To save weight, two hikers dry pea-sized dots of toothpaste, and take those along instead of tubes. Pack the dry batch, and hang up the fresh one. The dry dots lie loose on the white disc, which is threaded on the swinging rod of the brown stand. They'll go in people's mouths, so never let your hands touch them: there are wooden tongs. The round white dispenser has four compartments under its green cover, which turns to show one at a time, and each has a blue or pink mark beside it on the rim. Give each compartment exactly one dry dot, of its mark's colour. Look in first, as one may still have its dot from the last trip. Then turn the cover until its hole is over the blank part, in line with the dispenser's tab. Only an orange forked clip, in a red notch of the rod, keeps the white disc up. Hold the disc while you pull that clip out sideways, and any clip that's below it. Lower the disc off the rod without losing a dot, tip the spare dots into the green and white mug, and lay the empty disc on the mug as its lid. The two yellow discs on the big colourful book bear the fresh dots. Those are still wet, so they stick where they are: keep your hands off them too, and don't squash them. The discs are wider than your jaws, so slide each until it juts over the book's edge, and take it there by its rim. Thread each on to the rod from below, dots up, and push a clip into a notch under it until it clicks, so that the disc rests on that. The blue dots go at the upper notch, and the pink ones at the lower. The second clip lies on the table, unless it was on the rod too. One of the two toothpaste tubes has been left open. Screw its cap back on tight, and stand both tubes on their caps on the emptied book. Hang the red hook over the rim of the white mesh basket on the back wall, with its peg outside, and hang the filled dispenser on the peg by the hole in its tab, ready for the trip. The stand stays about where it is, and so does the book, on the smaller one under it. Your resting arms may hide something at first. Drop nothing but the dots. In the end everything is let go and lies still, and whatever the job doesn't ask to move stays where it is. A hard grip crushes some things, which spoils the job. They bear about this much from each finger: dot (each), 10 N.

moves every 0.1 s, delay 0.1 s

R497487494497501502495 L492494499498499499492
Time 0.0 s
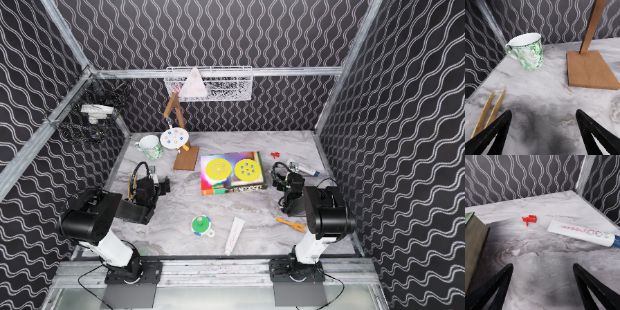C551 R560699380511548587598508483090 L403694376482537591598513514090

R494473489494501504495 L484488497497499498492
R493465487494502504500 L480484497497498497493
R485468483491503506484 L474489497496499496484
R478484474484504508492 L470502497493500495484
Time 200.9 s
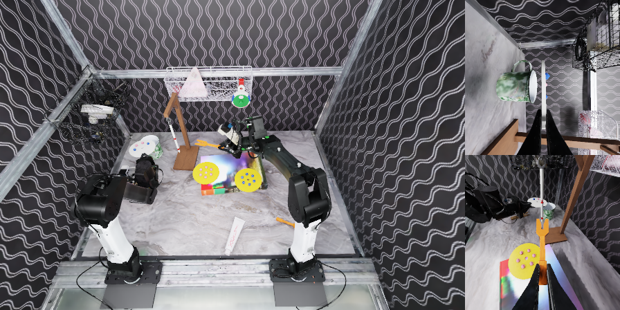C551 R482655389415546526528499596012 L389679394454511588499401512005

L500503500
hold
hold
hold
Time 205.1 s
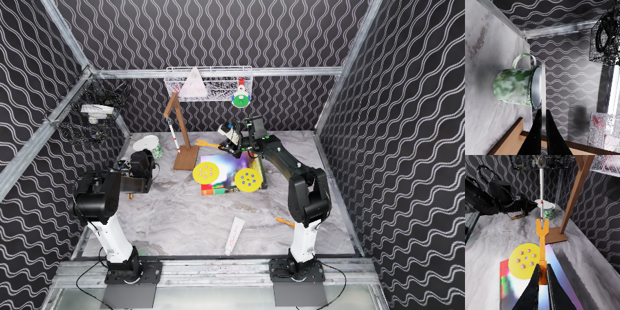C551 R482655389415546526528499596012 L387682405467522592498403523005

L500496505510506499496
L500501505509506499496
L500500505509506498496
L500497504509505498496
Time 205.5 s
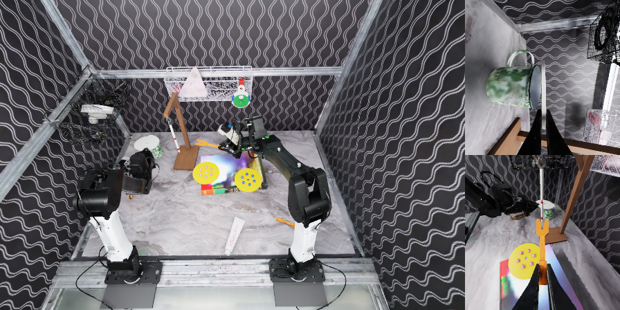C551 R482655389415546526528499596012 L387683407471517594498402517005

L500493503508504499496
L501490501507503499496
L500489500506502499496
L500490500505502499496
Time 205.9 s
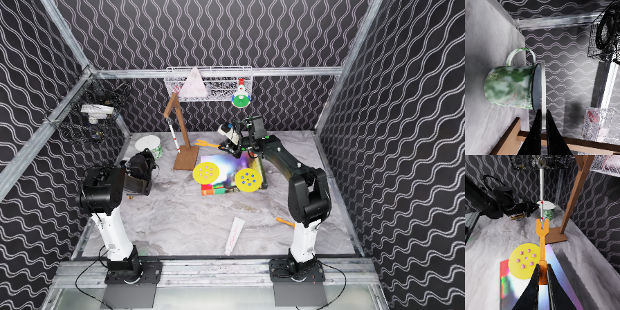C551 R482655389415546526528499596012 L387684408474514596497401514005

L499492500505502500496
L499492500504501500496
L499494499504501500496
L500497499
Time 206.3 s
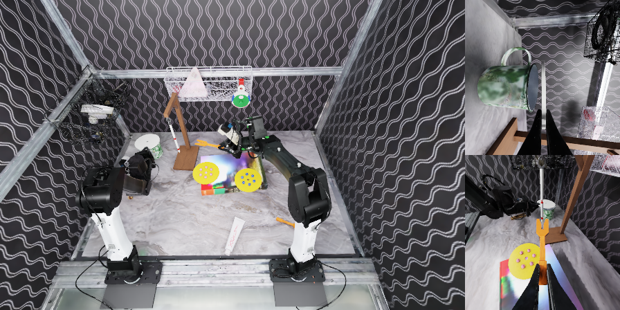C551 R482655389415546526528499596012 L387683408475511596497401511005

hold
L500503498
L500505498
L500505498
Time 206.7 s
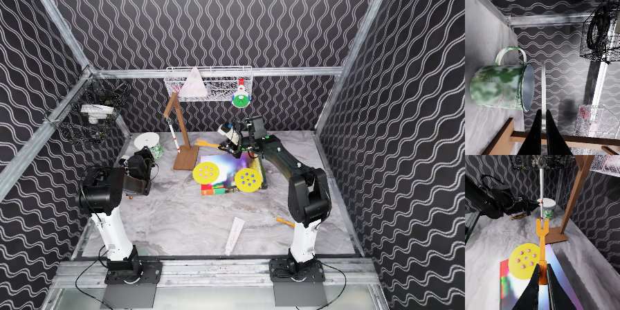C551 R482655389415546526528499596012 L387681408476509597497400508005

L500503499
hold
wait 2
L499506502502500500496
L499511504505500501496
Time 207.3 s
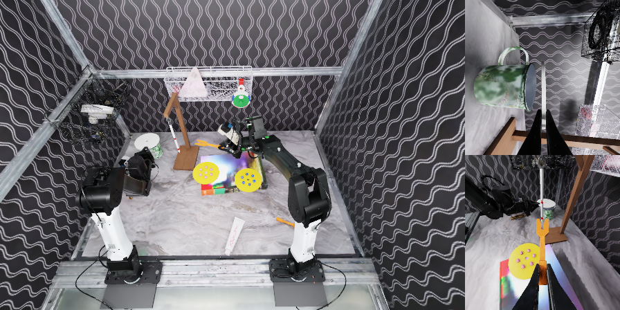C551 R482655389415546526528499596012 L387682408476509597497400509005

L499515506507500501496
L499512507509500502496
L499500507508500502496
L499498506505500501496
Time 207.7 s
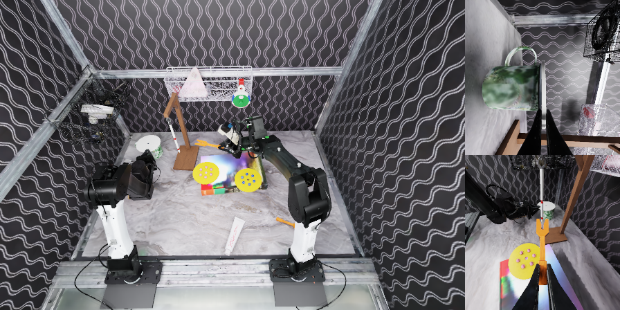C551 R482655389415546526528499596012 L386688409476504597497400504005

L499498506
L499499507
L499499507
L499499506
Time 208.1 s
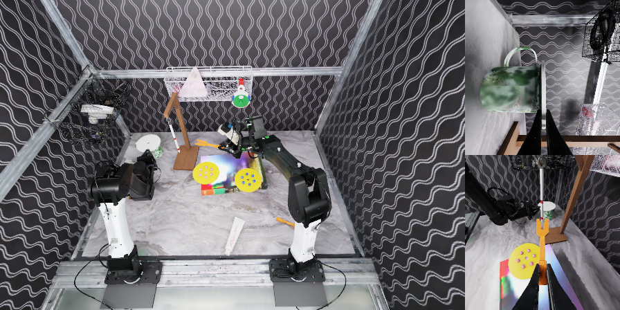C551 R482655389415546526528499596012 L386689410475502597498400501005

L500498504
L500498504
L500498504
L500498504
L500498504
L500499503
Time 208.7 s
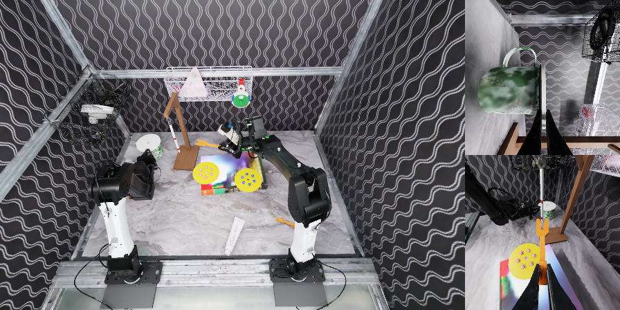C551 R482655389415546526528499596012 L386689411475501597498400500005

L500500501500500501536
L500501500499500501536
L500502500499500501525
L500502500
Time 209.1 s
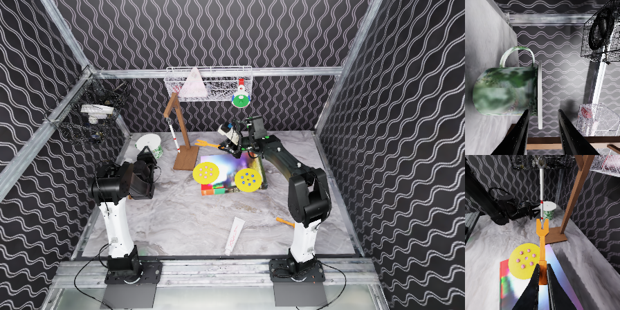C551 R482655389415546526528499596012 L386688411475500597498400500039

hold
L500502500
L500502500
L502502490
L505503480
L510502466499500500506
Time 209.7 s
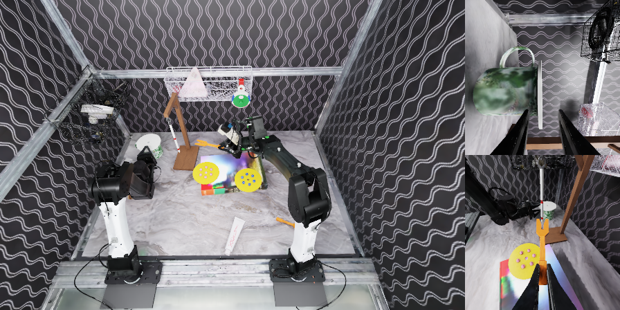C551 R482655389415546526528499596012 L386689410475501597499400501039

L514495459501500500506
L513482465505500500500
L522472471507500500500
L528472473506500500500
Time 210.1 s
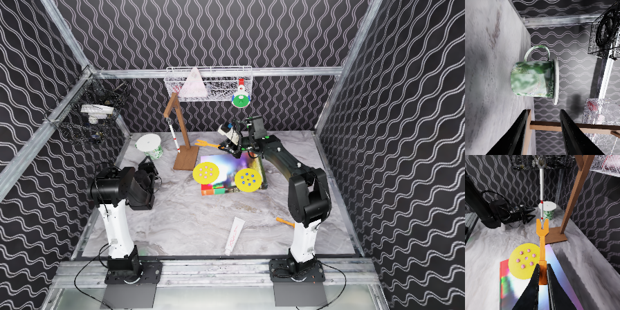C551 R482655389415546526528499596012 L389694399477508597499400508044

L534475470504500500500
L524479476504499500500
L520483476503497500500
L521486474503497500500
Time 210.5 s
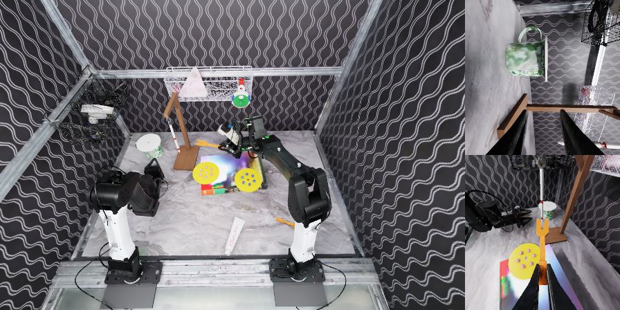C551 R482655389415546526528499596012 L401690392481506598500400506044

L526486468502497500500
L522485474503498500500
L519485474503497500516
L519487472502497499516
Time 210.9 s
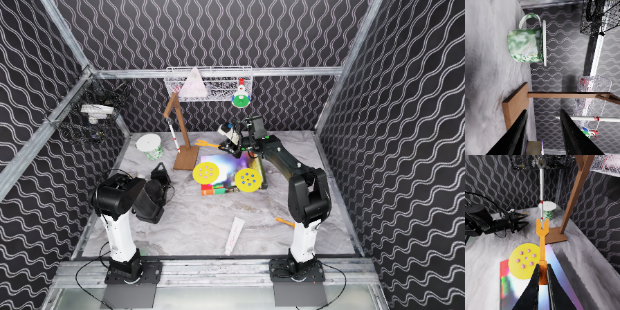C551 R482655389415546526528499596012 L410689385483507598501400507048

L523489467501498499508
L519489474
L517492474501497499500
L518495471501497499500
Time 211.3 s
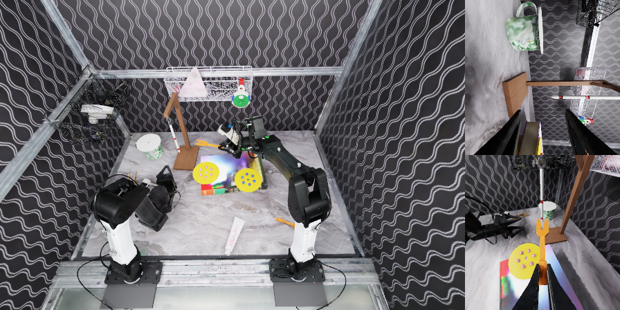C551 R482655389415546526528499596012 L420686377485506599502400507060

L523496465500498500500
L516495472
L513492474501497499500
L515494472501497499500
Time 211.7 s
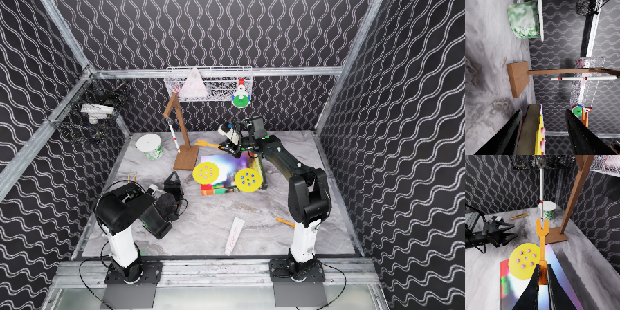C551 R482655389415546526528499596012 L429686369488507599503400508060

L521496466500499499500
L515498472
L513498474500497499500
L515499474499497499500
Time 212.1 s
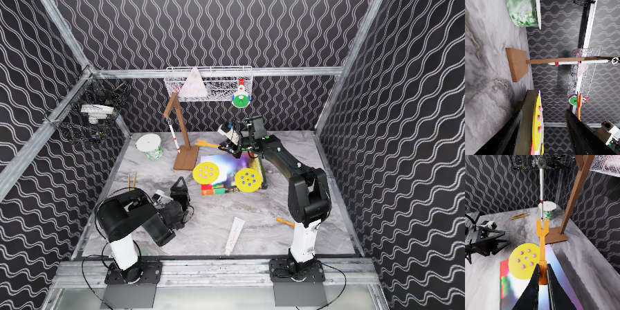C551 R482655389415546526528499596012 L438685361492506599504400506060

L522500469499499499500
L516500476
L517498480499498499500
L521497480499499499500
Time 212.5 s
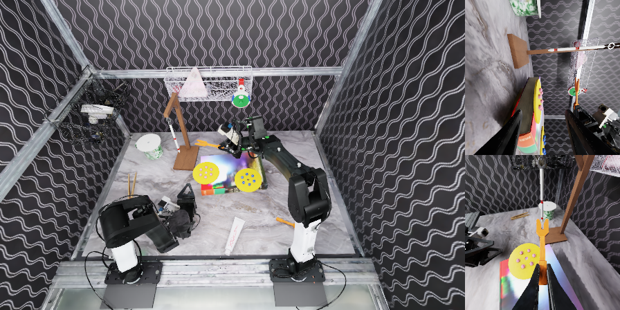C551 R482655389415546526528499596012 L447685353496506600505400507060

L529497477499501499500
L521498481
L521499486499500500500
L524500488498501500500
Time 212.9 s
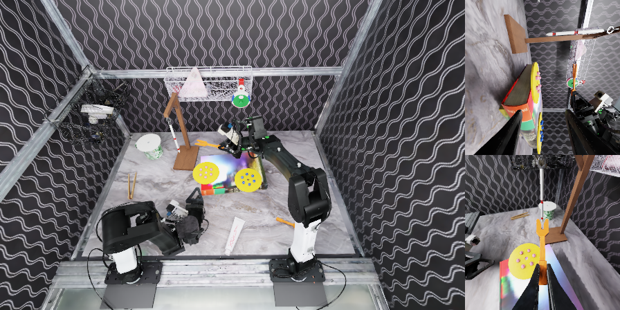C551 R482655389415546526528499596012 L457684348500506600504400506060

L533500488498502500500
L526503489497502502500
L526506492497503503500
L528507493496503503500
